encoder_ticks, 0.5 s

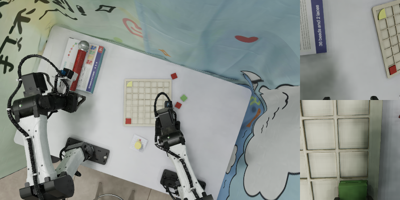R joints 36 89 46 -37 3 19, 233 -72 24, 18 7 -98, 30 -96 -1, 24. L joints 33 76 67 -76 26 29, 230 292 172, 31 -33 -89, 0 -94 34, 39. Camera 272 18 1034, 4 1 -100, 31 -95 0
2457,3059,2574,1631,2084,2259,24,2427,2912,2811,1181,2345,2378,39

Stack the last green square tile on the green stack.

2457,3046,2589,1604,2084,2259,35,2427,2912,2811,1181,2345,2378,39
